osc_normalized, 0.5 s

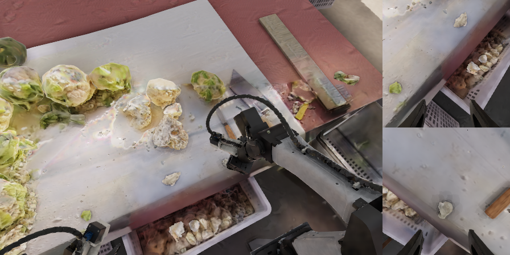R 307 -201 65, 19 16 -97, 63 -77 0, 57. L 231 223 128, 41 -49 -77, -77 -64 0, 57. Camera 160 26 746, 41 -19 -89, -41 -91 1

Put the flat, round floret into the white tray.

[0.039, 0.042, -0.252, -0.004, 0.004, -0.007, -0.20, 0.000, -0.003, 0.002, -0.005, 0.002, 0.000, -0.23]
